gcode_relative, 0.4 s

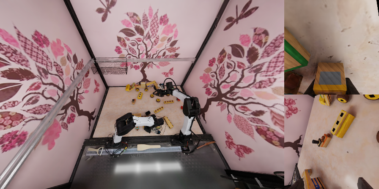R 455 -100 162, 25 83 -50, 30 -55 -78, 70. L 119 16 26, 15 19 -97, -86 51 -3, 32. Camera -140 80 871, 64 -3 -77, -4 -100 0

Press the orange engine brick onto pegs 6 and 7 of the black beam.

T1 G91 G1 X6.1 Y57.2 Z-10.5 A-10.6 B-11.7 C10.7 S75.6
T2 G91 G1 X-1.7 Y0.5 Z9.5 A0.3 B0.1 C0.0 S53.7
